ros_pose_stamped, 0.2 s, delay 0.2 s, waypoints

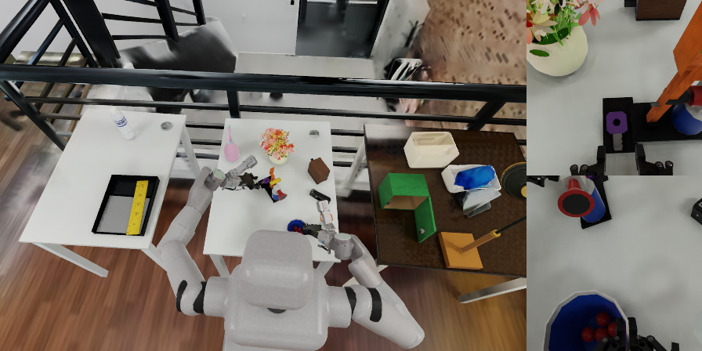R 365 -137 58, 58 43 -69, 35 -90 -26, 4. L 586 92 52, 40 -66 -64, -85 -52 0, 31. Camera -130 26 1279, 52 3 -85, 5 -100 0
right_pose: {position: {x: 0.3655, y: -0.1367, z: 0.0577}, orientation: {x: -0.912, y: -0.123, z: -0.344, w: 0.189}}
right_gripper: {position: 0.0040}
left_pose: {position: {x: 0.5856, y: 0.0923, z: 0.0518}, orientation: {x: 0.790, y: -0.443, z: 0.368, w: 0.209}}
left_gripper: {position: 0.0315}

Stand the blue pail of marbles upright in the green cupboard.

right_pose: {position: {x: 0.3859, y: -0.1550, z: 0.1213}, orientation: {x: -0.908, y: -0.127, z: -0.349, w: 0.194}}
right_gripper: {position: 0.0000}
left_pose: {position: {x: 0.5854, y: 0.0915, z: 0.0519}, orientation: {x: 0.790, y: -0.443, z: 0.370, w: 0.206}}
left_gripper: {position: 0.0298}
